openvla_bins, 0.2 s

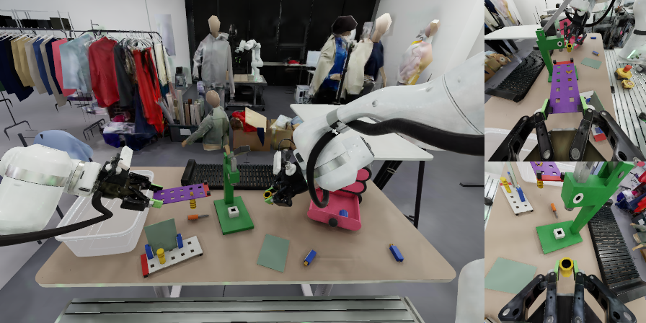R 93 121 757, -66 46 60, 11 -73 68, 30. L -250 107 665, 82 31 49, 31 49 -82, 71. Camera 589, 2 -86 -50

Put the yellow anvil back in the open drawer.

144 126 130 136 126 100 0 128 128 128 128 128 128 93
